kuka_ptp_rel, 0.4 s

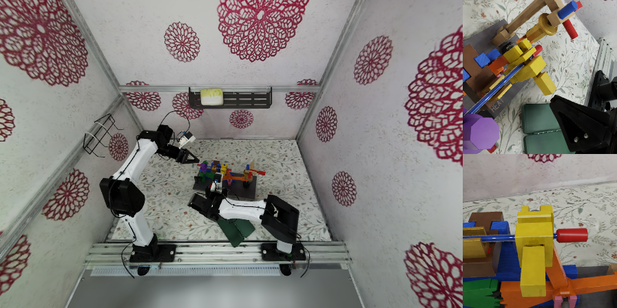R joints 69 102 68 -26 71 62, 285 -9 181, 95 -19 -27, -21 -98 -4, 0. L joints -8 108 110 -80 58 30, 352 108 273, -4 -85 -52, -69 -36 63, 40. Camera -118 -61 887, 64 -1 -77, -1 -100 0

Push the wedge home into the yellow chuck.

R: PTP_REL {A1 0.04, A2 0.22, A3 0.41, A4 -0.68, A5 0.15, A6 0.23}
L: GRIP(39.6)
